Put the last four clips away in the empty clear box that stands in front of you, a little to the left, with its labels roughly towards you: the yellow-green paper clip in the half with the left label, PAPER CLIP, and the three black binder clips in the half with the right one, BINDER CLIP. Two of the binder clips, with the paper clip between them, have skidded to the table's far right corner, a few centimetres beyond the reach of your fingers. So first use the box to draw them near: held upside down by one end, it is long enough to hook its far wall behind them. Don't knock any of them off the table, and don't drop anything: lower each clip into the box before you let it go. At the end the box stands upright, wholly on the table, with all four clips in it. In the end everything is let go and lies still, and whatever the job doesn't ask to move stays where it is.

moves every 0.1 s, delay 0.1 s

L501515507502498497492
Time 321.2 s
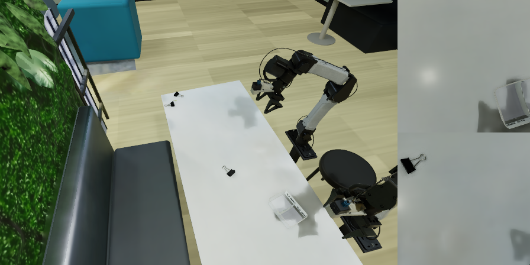C548 R573672445454588493480497598092 L601668310451586488481503598092

L502530515503495494492
L504544521504492491487
L506546523504490490490
L507547522504488490485
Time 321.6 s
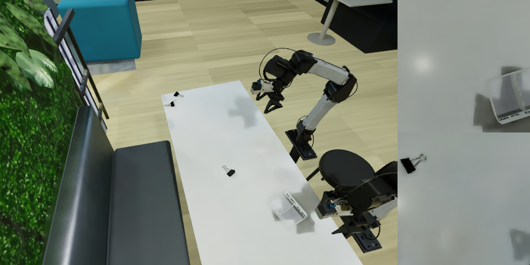C548 R573672445454588493480497598092 L602682317461592492479499598076

L506547522504486491490
L506548522504486491486
L506547522504486491490
L506548522504486490485
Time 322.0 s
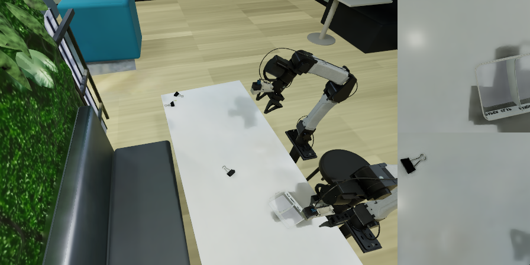C548 R573672445454588493480497598092 L603698325473596495471497596059

L505550522504486489490
L504550521504486489487
L504547520503487489492
L503529512502490493500
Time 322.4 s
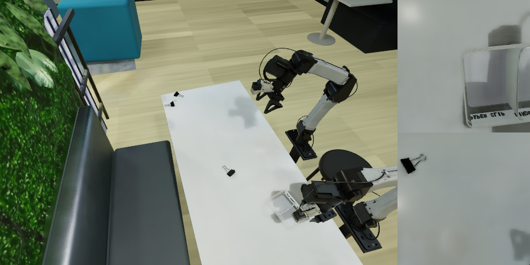C548 R573672445454588493480497598092 L604714333485599498461496592041

L502514505501493497500
L500503501500496500500
hold
hold
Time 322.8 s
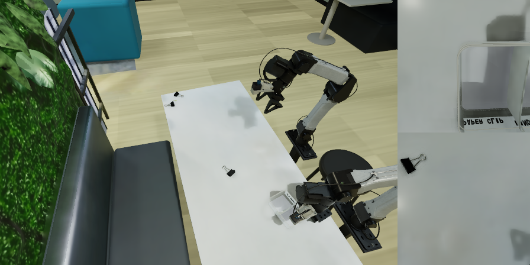C548 R573672445454588493480497598092 L605720335490599498455497589039

hold
hold
hold
hold
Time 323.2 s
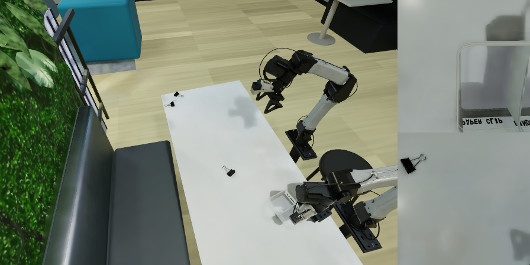C548 R573672445454588493480497598092 L605720335490600498454497589039

hold
L499511499499501498500
L498522498499501496500
L500533498499501492500
L501538498500502491500
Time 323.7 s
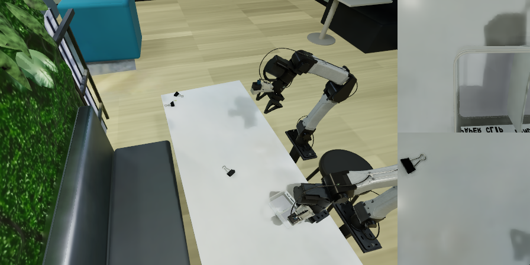C548 R573672445454588493480497598092 L603724335491600498454498589039

L502533498500501492500
L503527498500502494500
R502510487492499497500 L502522498500502495500
R504519475484499494500 L501521498500501496500
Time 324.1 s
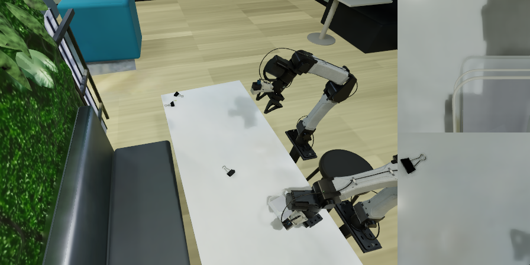C548 R573673445454589493480498598092 L603735335499600498454501589039

R506528463476499492500 L502514498500501497500
R507527456471499492500 L503507498
R510525451469498491494 L501502498500501499461
R512523449468498491494 L500502498500501499461
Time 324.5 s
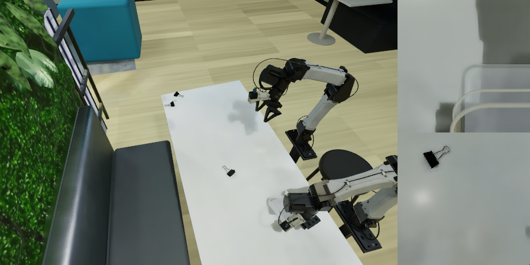C548 R573683437462589476481518597091 L604739335501600498455502589026

R512522448467498490495 L500491498500501499487
R513522448467498490500 L500480499
R514521448467497489500 L492471500501505500500
R516521449466497488500 L481465501502507504500
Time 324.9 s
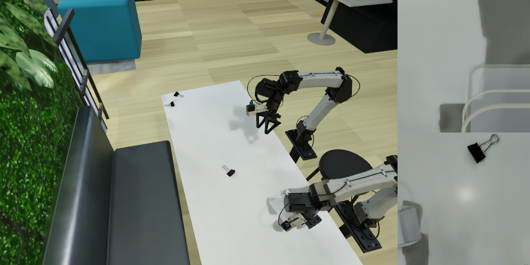C548 R574695423470581450483547587086 L606737335505600498456504590002

R516519449466497488495 L466467503504514507500
R517519450466497487495 L460472505506519506500
R519518451467497485495 L456479507508523504500
R521519453467497483500 L456483508510526502500
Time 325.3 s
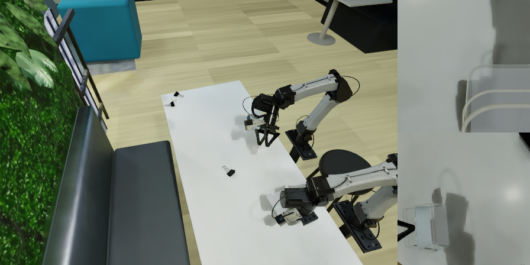C548 R575705408475564427484572568081 L597729335502600499468502595002

R521520454468496481500 L455484509511528503500
R523523455468496478500 L454483510512529504500
R524527458470495475500 L456483510511528504500
R526531461472494470500 L458483510511526504500
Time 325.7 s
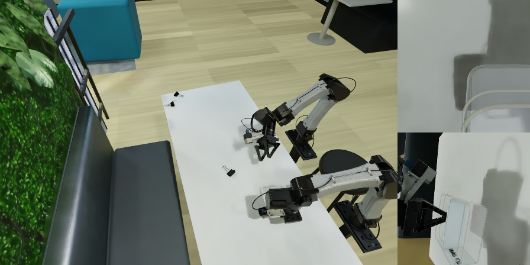C548 R576712390479531407481592535079 L582725337503600507497493600002

R523526476483495471500 L471487507509518504500
R520520489493496471500 L483490505507511504500
R512506497497498483500 L493492503505505503500
R507498497498498493500 L494492503505503502500
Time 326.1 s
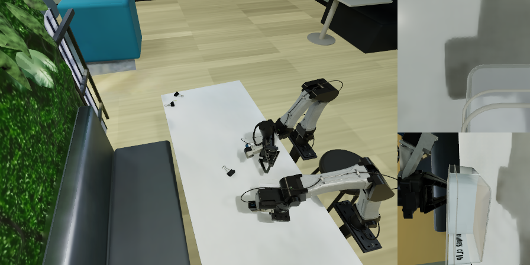C548 R581718384486522403500598522079 L576724339503599511512489599002

R507500497499498496500 L495493502504501502500
R507500497499497497500 L495493502504500502500
R506500498499498498500 L495494502503500501500
R504500499 L497496502
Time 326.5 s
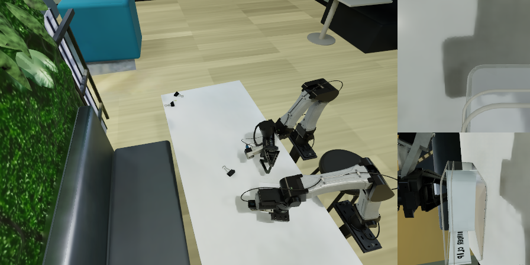C548 R582718384488521403504598521079 L575723339502599513513487598002

R503501499 L498498501
R501500500
hold
hold
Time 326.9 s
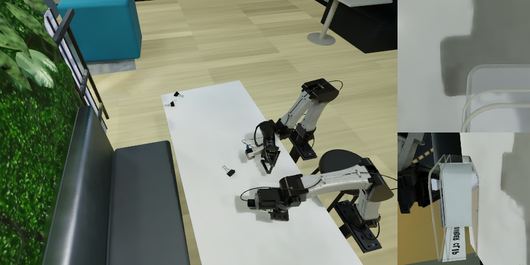C548 R583718383489521403505598520079 L574722339502599514514485598002

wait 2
R496500490499499501500
R493500481
R490502473499499499500
R483498471
R482496473499503500500
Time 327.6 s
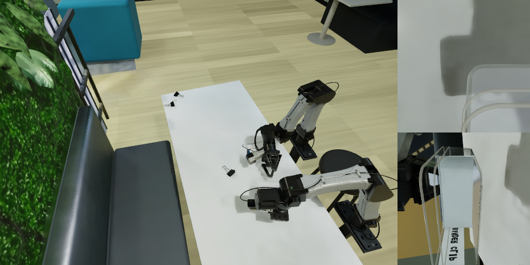C548 R584719377494519402503598519079 L574722339502599514514485598002

R483497477499504500500
R485499479499504500500
R485500479500504500500
R486498485500505500500
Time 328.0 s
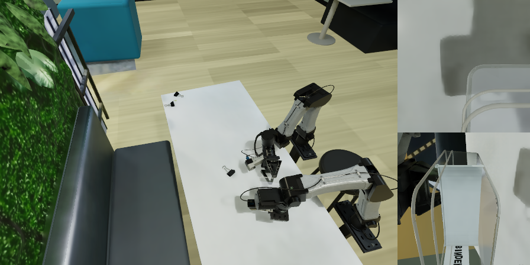C548 R582719370495518402503598518079 L574722339502599514514485598002

R487496491500505501500
R487495496500504502460
R488495497499503502460
R489495497499503502460
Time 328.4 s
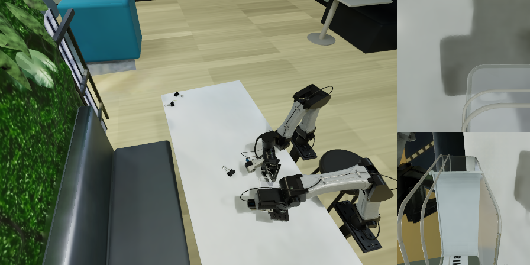C548 R582720368494519402504598518050 L574722339502599514514485598002

R490496497500503501460
R490496498500503501460
R491496498500503501460
R492497499500503501460 L502501502
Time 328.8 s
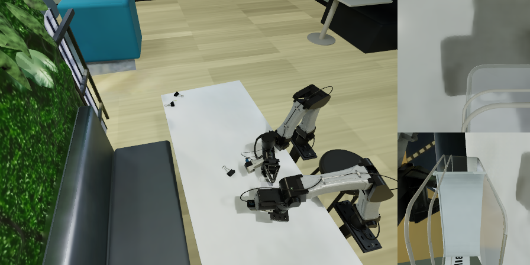C548 R581720367494518402503598518041 L574722339502599514513486598002

R492497500500503501490 L502501502
R493497500500503501490 L502501502
R493498500500503501490 L502501502501500500526
R493498500500503501490 L502501502501500500526
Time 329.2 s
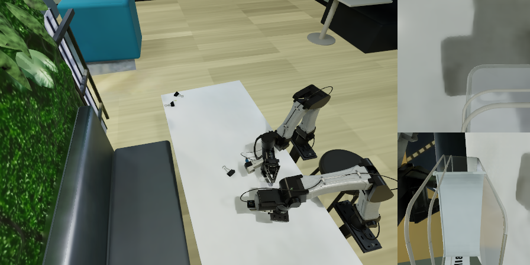C548 R580719367493518402503598518041 L574722338502599514513486598006

R497499501 L502501501500500500515
R508503502500497499490 L503501501
R510503501500496499490 L503501501
R510504501500496499490 L503501500
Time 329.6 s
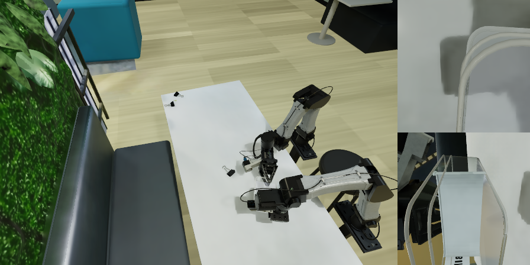C548 R577718366488518402503598518041 L574722338502599515513485598026

R508504502500497499490 L501487498500500502500
R507504502 L499473496500500505500
R506503501 L500459492499498509500
R504502501 L499448488498497513500
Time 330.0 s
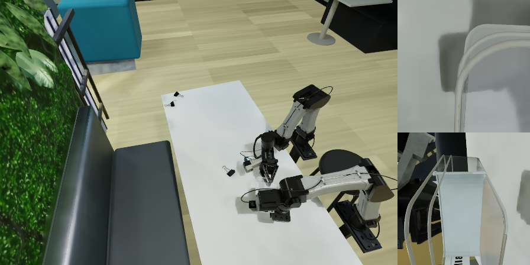C548 R578719367490518402503598518041 L577722339505599515512485598026

R495494513503504507490 L509448481495491516500
R487488526506508514490 L520455474493486516500
R473474546511516528490 L534465470491482513500
R462462558514521541490 L536472468489479512500
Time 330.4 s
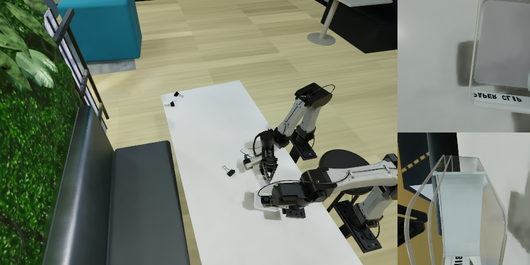C548 R577720372486524404503597523041 L583707335490599513507488599026

R456461567520523548490 L537476467489478511500
R454467570526524548490 L537476466489477511500
R454475573532524546490 L535477467489478510500
R452476575536524545490 L532478468489479510500
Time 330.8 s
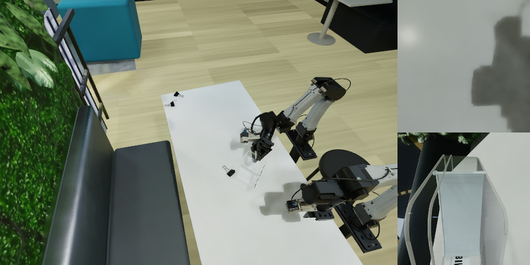C548 R563710394452529417474586545041 L597699328477597501488496599026

R451476576540523542490 L519486476492485506500
R450474578542523540490 L509493483494491502500
R449472579545521537490 L503500489496495499500
R449472580548520533490 L502501490497496499500
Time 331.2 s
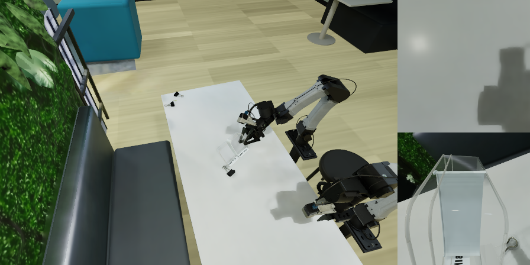C548 R548708420424532444463550578041 L603694323470595493477500597026

R449476580551518526490 L502501491497496499500
R450482581553518520490 L501500491497496499500
R452484582554517516490 L501500493497497499500
R453487583555517513490 L500500495
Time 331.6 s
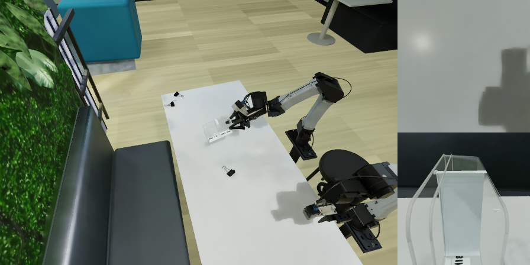C548 R532703446408530475473499596041 L603694322471595491474502597026

R454487584555516509490 L500500497
R454486584555515507490
R455485584554513503490
R456485584552512500490
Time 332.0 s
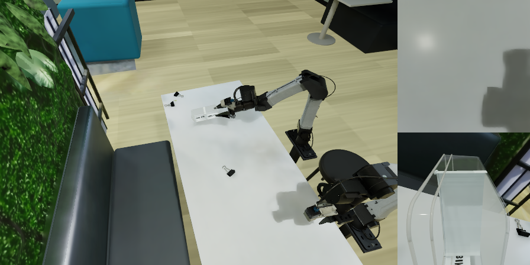C548 R518701473404528504489448585041 L604694321472595489473503596026

R457486583550510496490
R457488582548509492490
R458490581547509490490
R459490581547508489490
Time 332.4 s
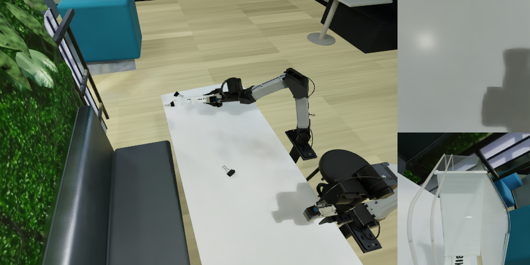C548 R503699499407525526491415552041 L604695321472595489473504596026

R465490571541508490490
R471491561536507491490
R483490538524505494490
R492491519514503496490
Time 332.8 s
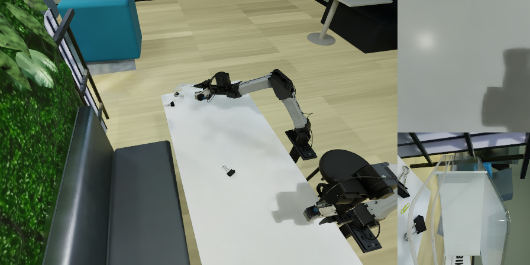C548 R492698520411522540484403517041 L604695321472595489473504596026

R497490509507502499490
R497489506504502501490
R497490505503502501490
R497491505502502501490
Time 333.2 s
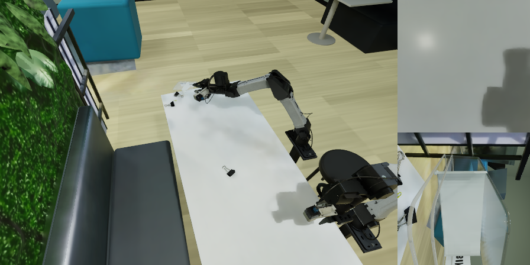C548 R491698523412521542481402509041 L604695321472595489473504596026

R498493504
R499498503
R500502502
R500502501
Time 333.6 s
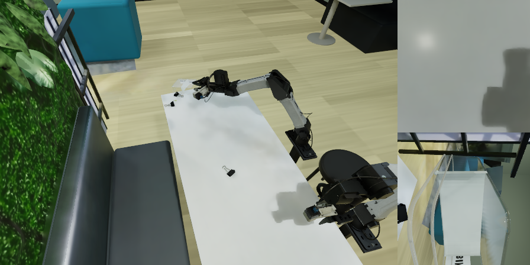C548 R490695524412519544482402507041 L604695321472595489473504596026

hold
hold
hold
hold
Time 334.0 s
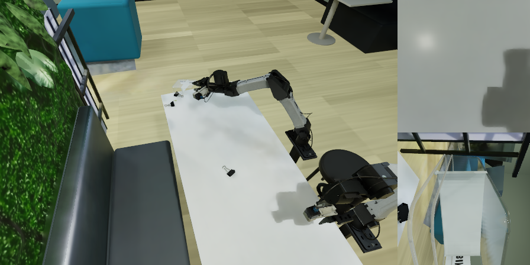C548 R490696524412520544482402508041 L603694321472595489473504596026

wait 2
R488510501
R477522502
R467536503
R463546502499499498490
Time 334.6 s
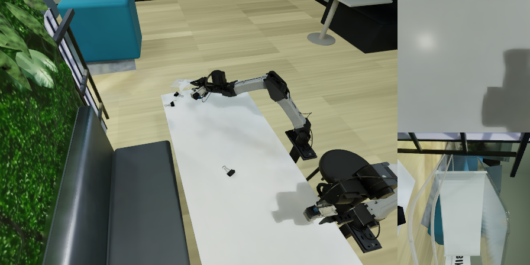C548 R486698526412518544483402507041 L603694321472595489473504596026

R459545498499498498490
R457541495499498498490
R462534494
R468531494500498500490
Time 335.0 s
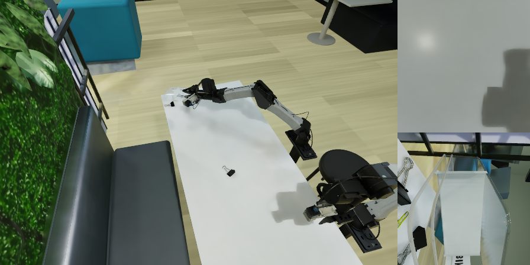C548 R473714529413522544479402508041 L603694321472595489473504596026

R480529494
R489527494
R494526494500499499490
R495523494
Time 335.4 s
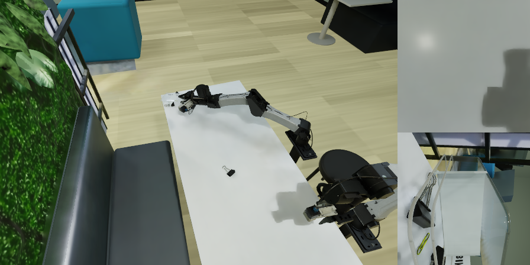C548 R467727529413524543478403509041 L603694321472595489473504596026

R495513493
R496506493
R497505493
R497505493
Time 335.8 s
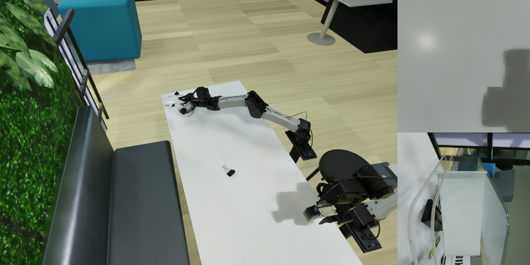C548 R467729529413523543478403508041 L603694321472595489473504596026

R503505491
R508505488
R516508485499499497490
R520504484498499496490
R525504482498499496490
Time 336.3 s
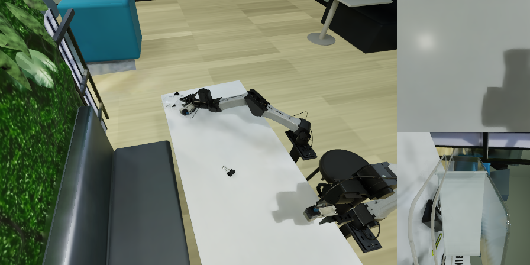C548 R470729528412520543481402507041 L603694321472595489473504596026

R529505481498499496490
R536505477498499496490
R541505475498499496490
R547505469498499496490
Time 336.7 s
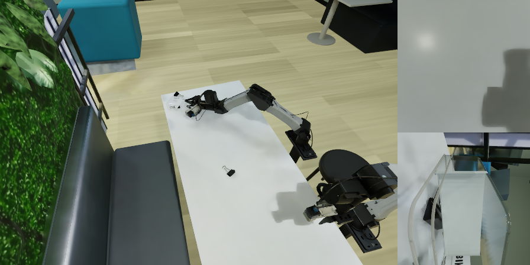C548 R479729523412520543481402507041 L603694321472595489473504596026

R551505463498498496490
R553505457498497495490
R553505454498496495490
R555505455498496495490
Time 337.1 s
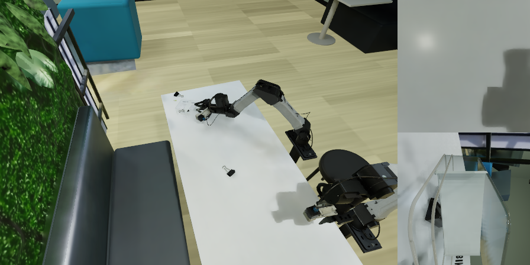C548 R495729513412521542480402507041 L603694321472595489473504596026

R556504456498496496490
R558504458498496496490
R558504458498496496490
R559503459498496496490
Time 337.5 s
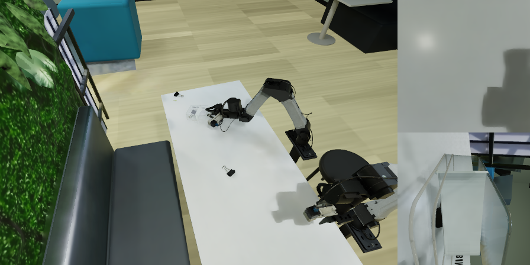C548 R512729501411523539478403507041 L603694321472595489473504596026

R559503459498495496490
R560503461498495496490
R560503462498495496490
R557504465499496497490
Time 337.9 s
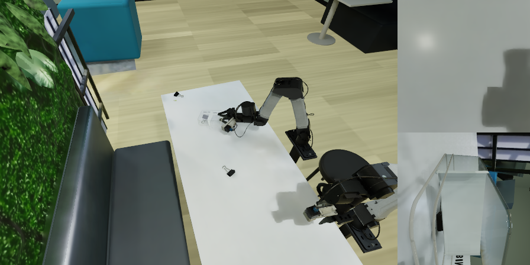C548 R533728489410526536475403507041 L603694321472595489473504596026

R553504468499496497490
R548504472499496497490
R545504475499496497490
R529492482499497498490
